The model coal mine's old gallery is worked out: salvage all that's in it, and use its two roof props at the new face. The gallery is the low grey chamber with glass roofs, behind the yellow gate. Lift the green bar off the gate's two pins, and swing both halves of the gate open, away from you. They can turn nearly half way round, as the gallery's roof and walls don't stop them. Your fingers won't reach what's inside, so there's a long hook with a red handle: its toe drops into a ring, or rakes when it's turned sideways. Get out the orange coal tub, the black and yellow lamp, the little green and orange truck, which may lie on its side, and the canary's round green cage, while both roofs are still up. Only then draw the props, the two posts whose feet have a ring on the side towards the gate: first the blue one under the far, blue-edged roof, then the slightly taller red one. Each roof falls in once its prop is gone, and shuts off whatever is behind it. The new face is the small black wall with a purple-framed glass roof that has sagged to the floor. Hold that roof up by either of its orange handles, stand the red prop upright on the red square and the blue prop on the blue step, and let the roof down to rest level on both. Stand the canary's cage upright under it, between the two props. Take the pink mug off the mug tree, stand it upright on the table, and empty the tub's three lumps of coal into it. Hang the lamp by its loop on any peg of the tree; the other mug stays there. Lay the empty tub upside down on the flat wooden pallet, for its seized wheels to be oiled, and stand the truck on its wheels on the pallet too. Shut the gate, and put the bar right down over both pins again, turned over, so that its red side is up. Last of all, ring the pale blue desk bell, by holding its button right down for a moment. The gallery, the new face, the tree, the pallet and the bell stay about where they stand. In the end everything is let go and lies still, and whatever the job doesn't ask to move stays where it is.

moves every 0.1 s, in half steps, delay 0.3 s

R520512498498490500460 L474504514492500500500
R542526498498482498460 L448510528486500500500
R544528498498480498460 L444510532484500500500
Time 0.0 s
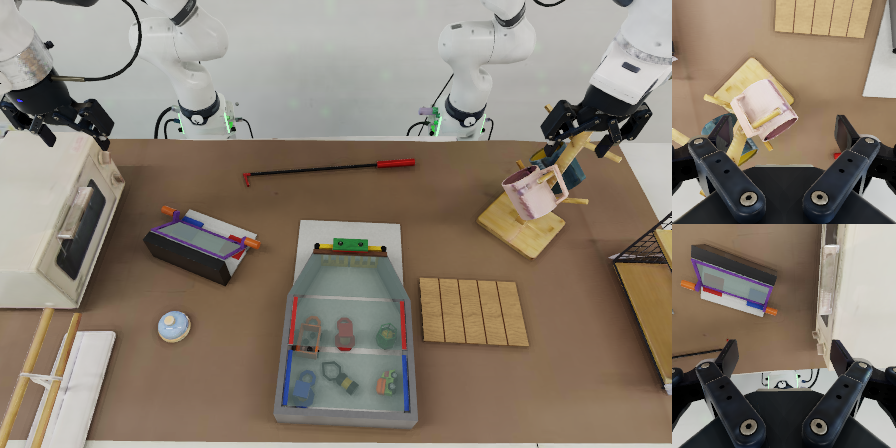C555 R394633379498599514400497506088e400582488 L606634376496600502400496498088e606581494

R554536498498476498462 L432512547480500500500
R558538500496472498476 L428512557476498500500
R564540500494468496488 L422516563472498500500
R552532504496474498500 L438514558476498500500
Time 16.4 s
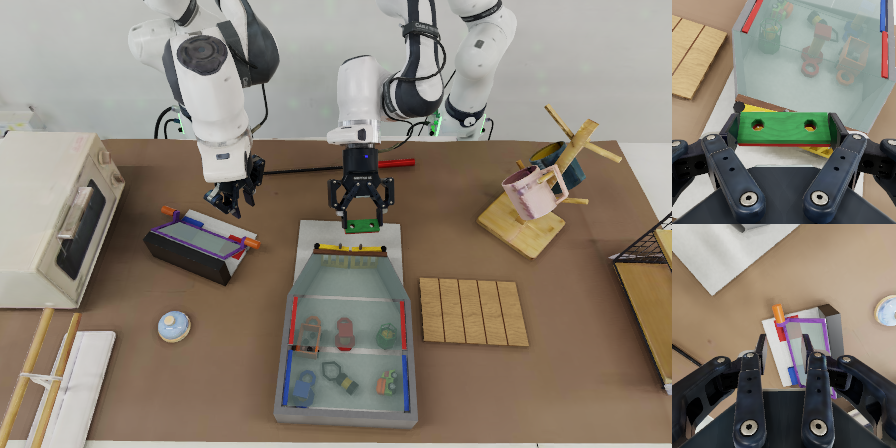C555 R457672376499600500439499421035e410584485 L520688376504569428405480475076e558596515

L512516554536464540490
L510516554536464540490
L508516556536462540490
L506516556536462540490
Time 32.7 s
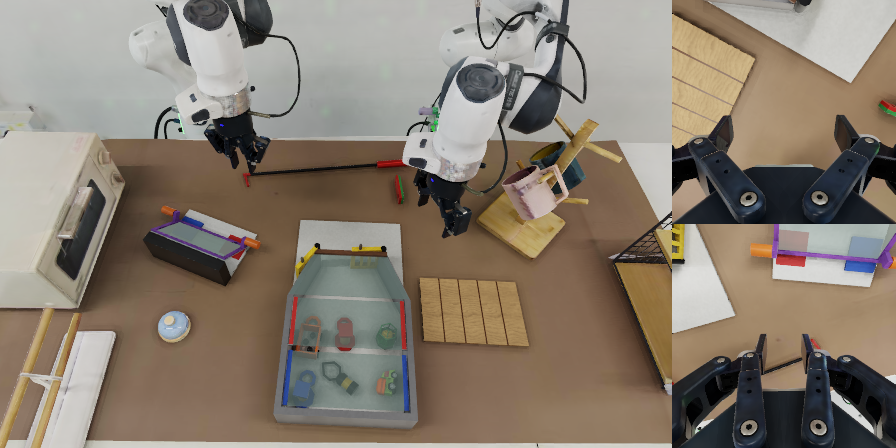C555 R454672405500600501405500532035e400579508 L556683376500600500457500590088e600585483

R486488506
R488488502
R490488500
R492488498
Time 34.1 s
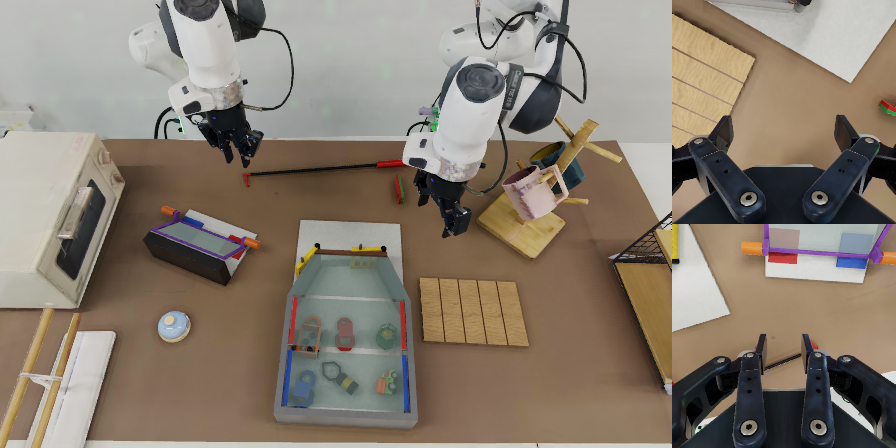C555 R451671407501600500406501534035e398579512 L556683376500600500457500590088e600585483

L454510494500500502460
R500496498 L426516487500500502460
R500496496 L406520479498498500463
R498496494 L418516475498496500479
R498498494 L414518469498496500488
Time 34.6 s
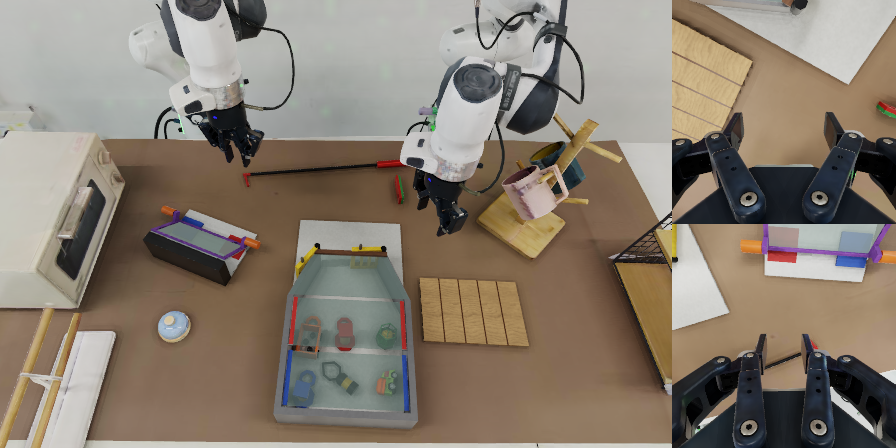C555 R451671407500600501406500534035e398579512 L552683377500600501458499591056e599585482

R498498494 L414520465
R498498494 L430516467
R500498494 L420518469
R500498496 L414520471
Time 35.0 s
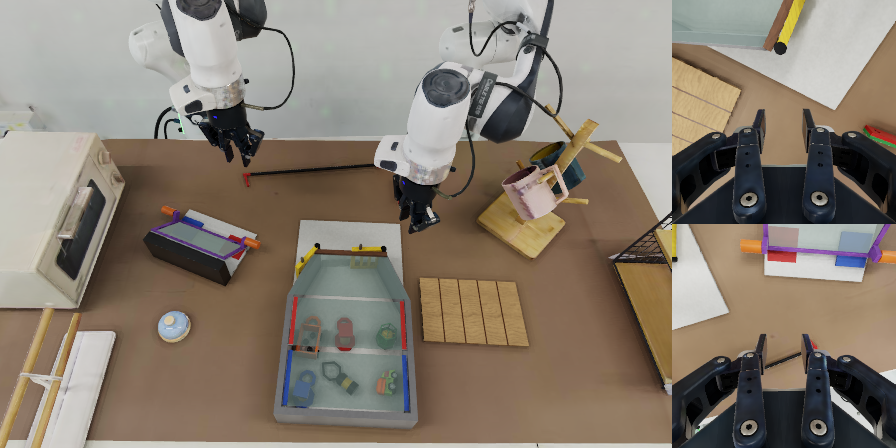C555 R451671407500600501406500534035e398579512 L541685376500600500458500591035e598588477

R500498496 L428516475
R500498496 L420516475
R500498496 L416518473
R498498496 L430514473
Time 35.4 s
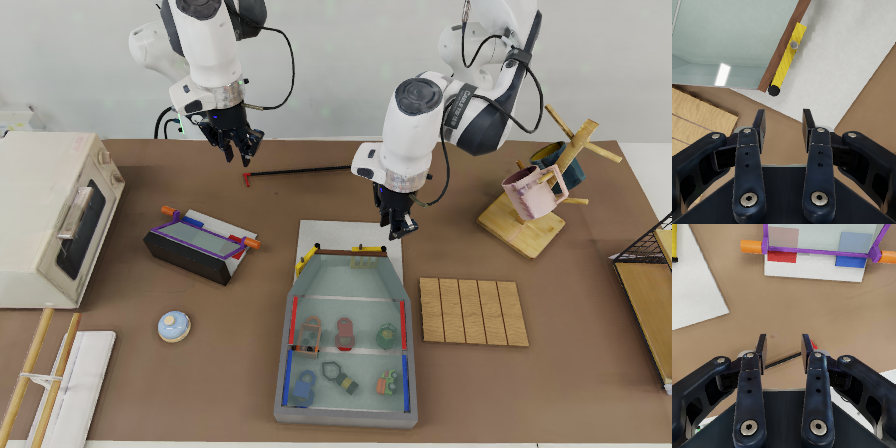C555 R451670407500600501406500534035e398579512 L530688373499600500458500591036e596591470

R498500496 L450512478
R498500496 L474510480
R498502496 L492506482
R498502496 L498502484498494496500
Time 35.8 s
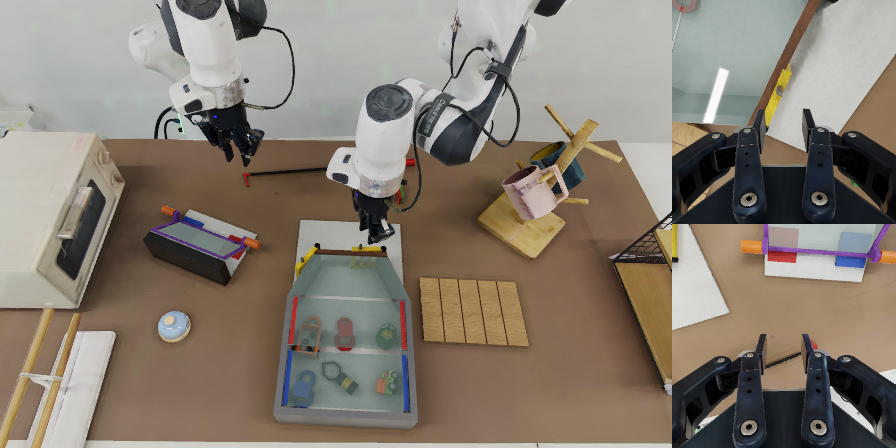C555 R451670407500600501406500534035e398579512 L520689372499600501458499591036e594595464

R498502496 L496508490
R498502496 L494516492
R498502496 L494526494
R498502496 L494532494
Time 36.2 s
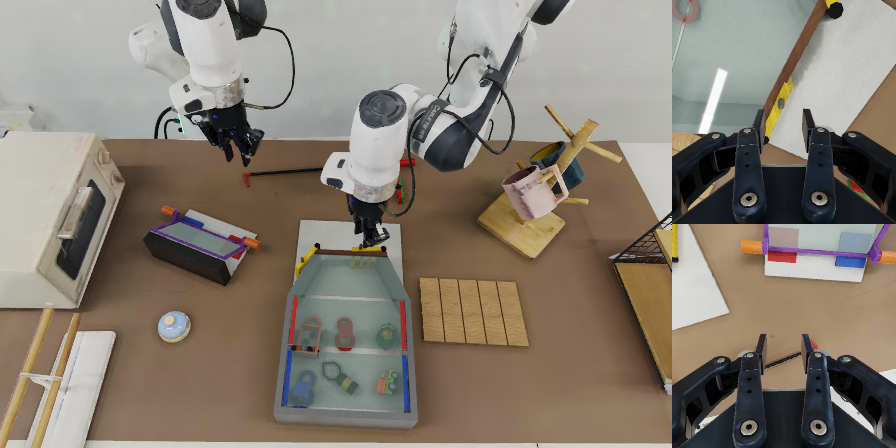C555 R451670407500600501406500534035e398579512 L519690370499600501457499590036e593597462

L494536494
L492538492
L492530492
L492522492
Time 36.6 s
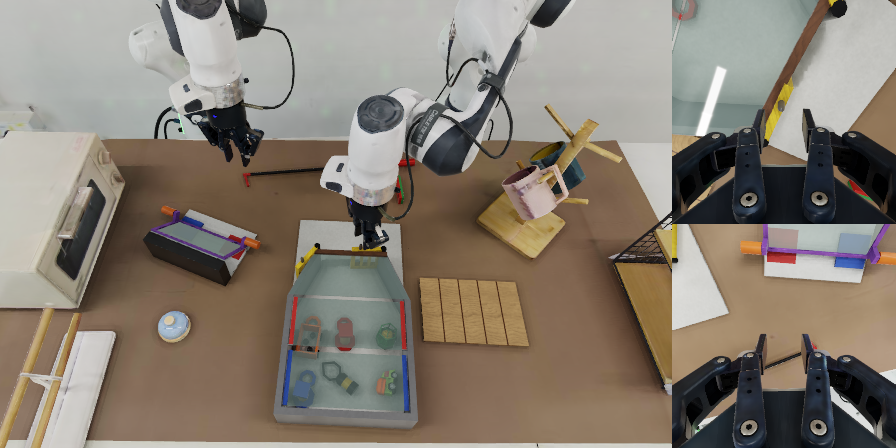C555 R451670407500600500406500533035e398579512 L519693371500600502457498590036e593598461

L496512484494492500500
L500508474494486500500
L506506460494476498500
L506506450494470498500
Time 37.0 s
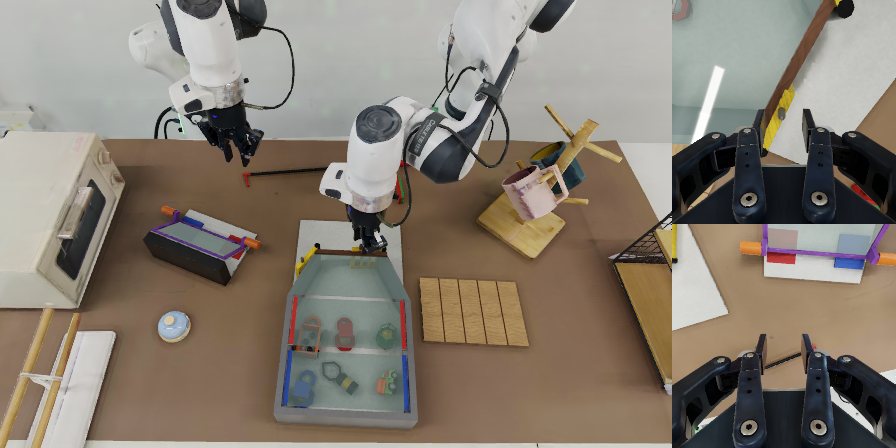C555 R451670407499600500406499533035e398579512 L519696370500600503457497590036e593599459

L506506446496460500500
L508506448498454500500
L514506452498448498500
L518506458500446498500
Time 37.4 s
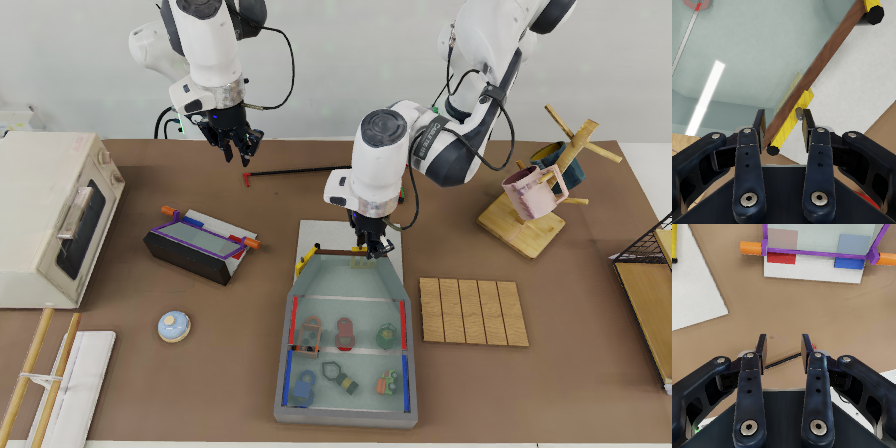C555 R451670407499600500406499533035e398579512 L521696366499600501445499584036e593600458

L522504464500446498500
L524504468500446500500
L526502474500444500500
L528502480500444500500
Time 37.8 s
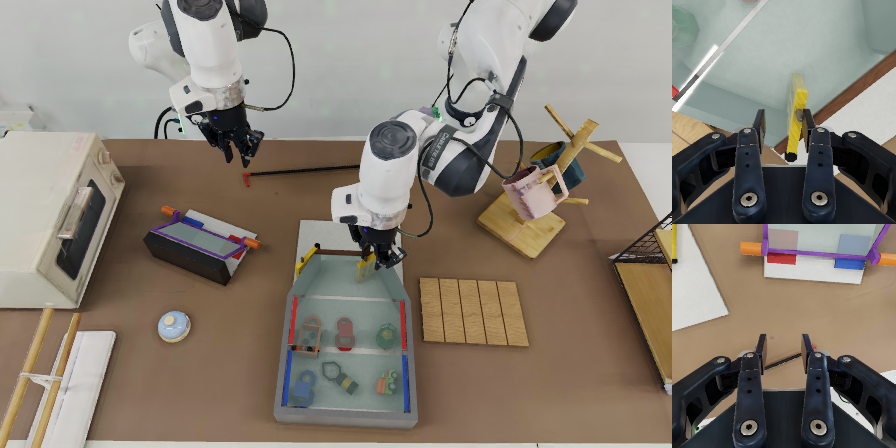C555 R451670407499600501406499533035e398579512 L525696359500600500425500567036e592602456

L528500488500444502500
L530500494502444504500
L532498502502442504500
L534494508500444504500
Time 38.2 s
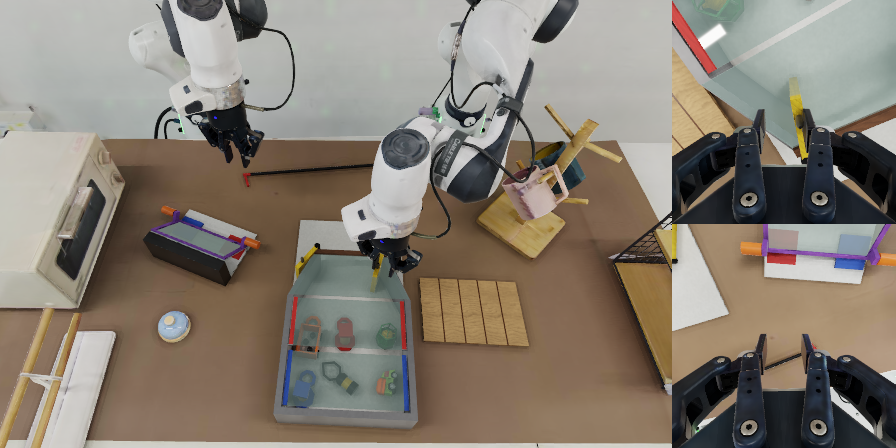C555 R451670407499600501406499533035e398579512 L531697355502600499410502544036e593603455

L526494512500458502500
L524494520500464502500
L520494524500466502500
L520494528498468504500
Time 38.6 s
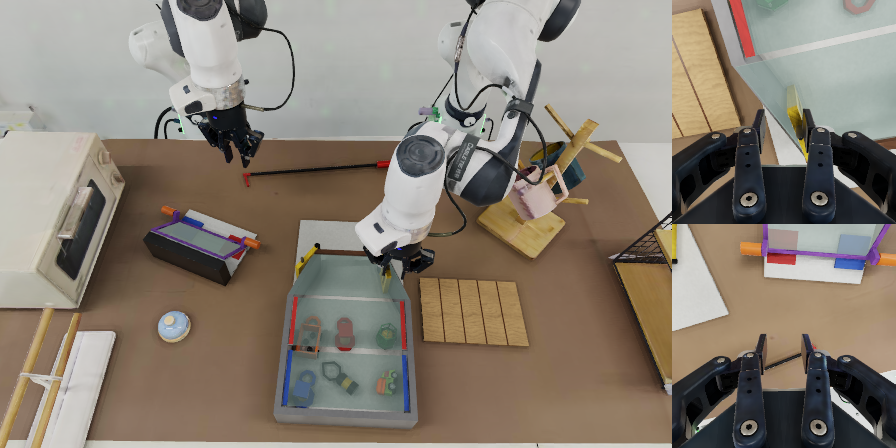C555 R451670407499600501406499533035e398579512 L536697354501600501402501520036e593603455

L516494528498472504500
L516494528498474504500
L516494530498474504500
L516496532498474504500
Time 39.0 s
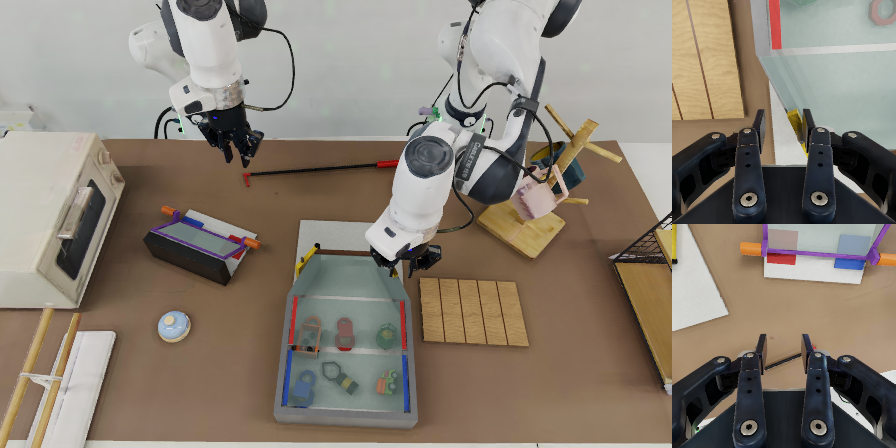C555 R451670407499600501406499533035e398579512 L539697354501600501400501506036e594602456

L514496530498476504500
L510496528500482504500
L506496524500488504500
L502496520500492504500
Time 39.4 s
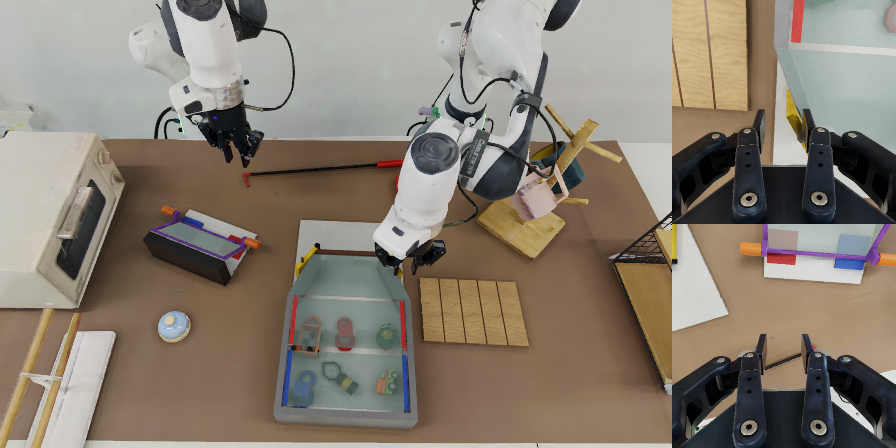C555 R451670407499600501406499533035e398579512 L541697356501600500400501496036e594600458

L500496520498494504500
L500496518498494504500
L500496518498494504500
L500494518498494504500
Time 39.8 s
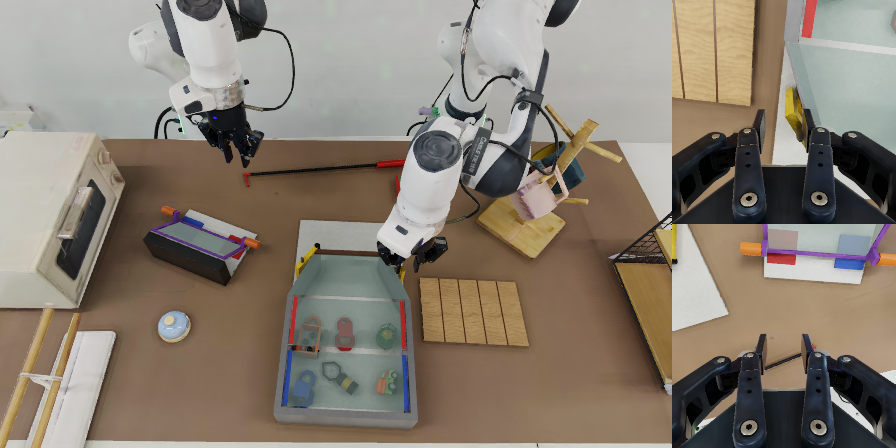C555 R451670407499600501406499533035e398579512 L542697357502600501400502493036e595599459

L500494518500494504500
L500494516500494504500
L500496516500494504500
L500496516500494504500
L500496516500494504500
L500496516500494504500
L500496516500494504500
L500494514
L500494512
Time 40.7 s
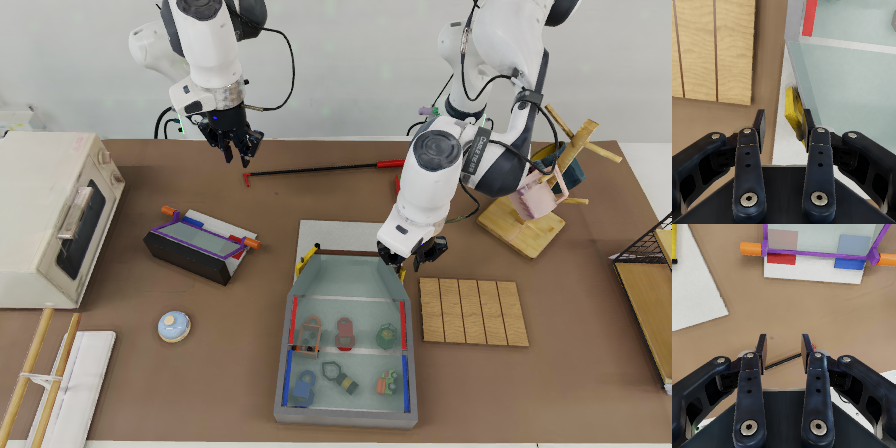C555 R451670407499600501406499533035e398579512 L542697357501600501400501493036e595599460

L498496508
L498498504
hold
hold
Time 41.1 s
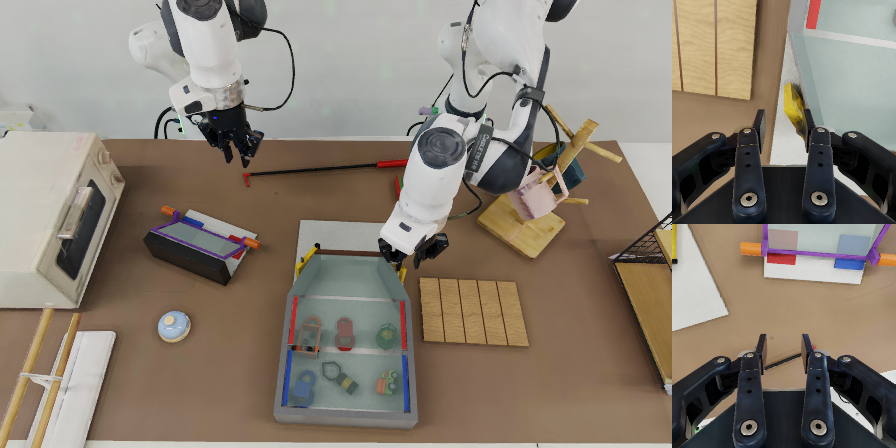C555 R451670407499600501406499533035e398579512 L542697359500600501400500491036e595598461

hold
hold
hold
hold
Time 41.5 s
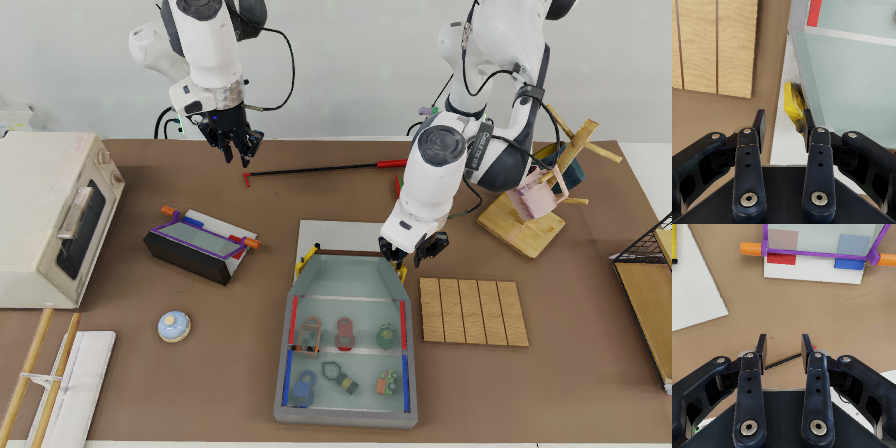C555 R451670407499600501406499533035e398579512 L542697359500600501400500491036e595597461

hold
hold
L496490500
L490480498
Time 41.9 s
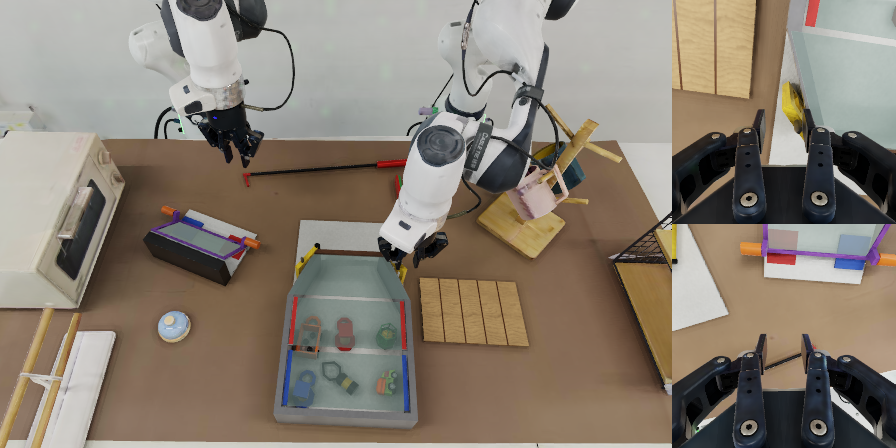C555 R451670407499600501406499533035e398579512 L542697359500600501400500491036e595597462

L490442498
L492406498
L520406514
L546420530
L564446542
L566478566504514498500
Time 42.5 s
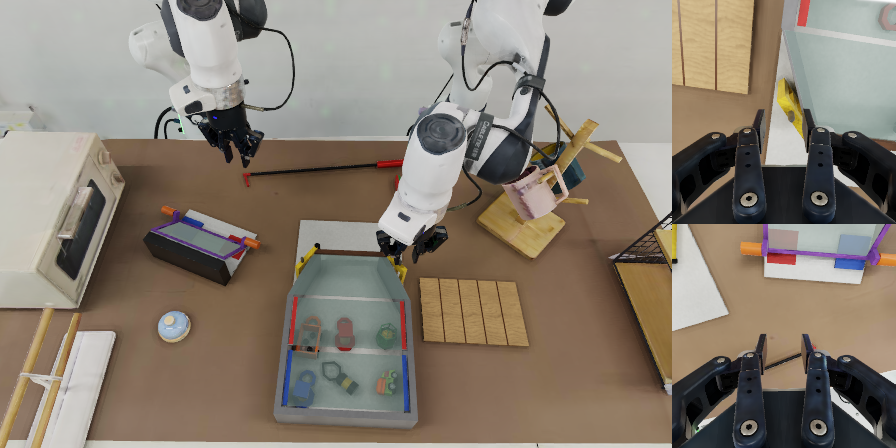C555 R451670407499600501406499533035e398579512 L541686359499600499401499489036e595594466

L557500586504524498500
L545512592504530498500
L515518594502538498500
L493522594500544498500
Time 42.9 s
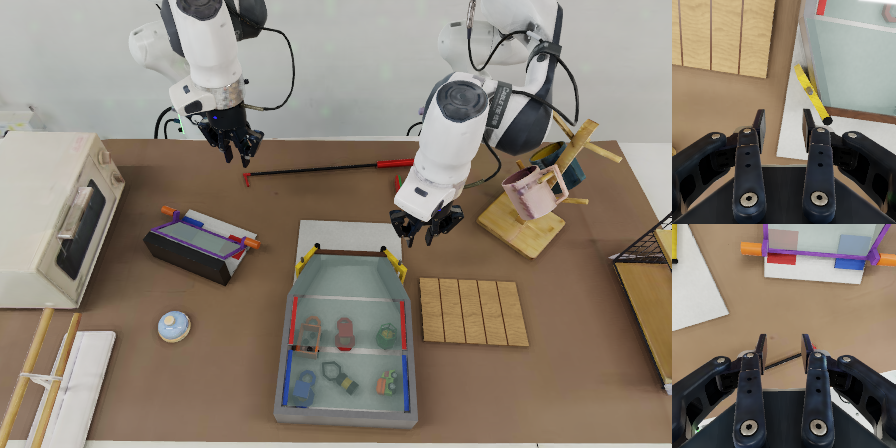C555 R451670407499600500406499533035e398579512 L549681367500600500400500494036e597589474

L481520576500540498500
L469522576500542498500
L461522574500546498500
L464518562500542500500
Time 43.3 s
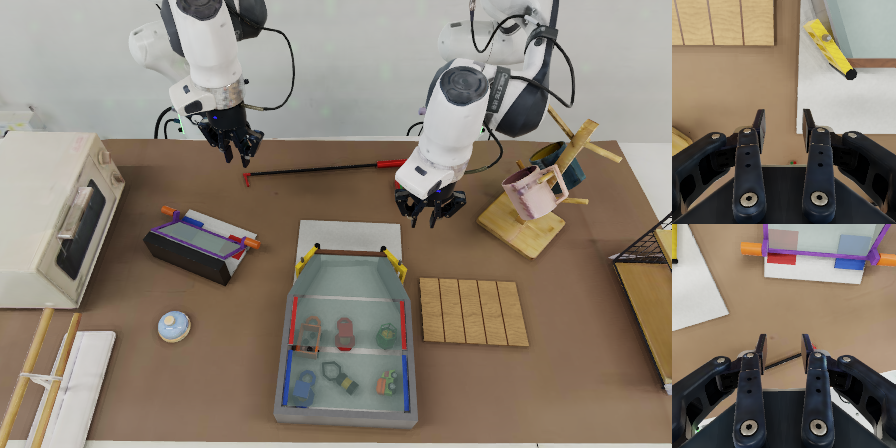C555 R451670407499600500406499533035e398579512 L549684380501600501401501511036e597585484

L461518568500544500500
L459518572502546500500
L464516562500542498500
L460516566500544498500
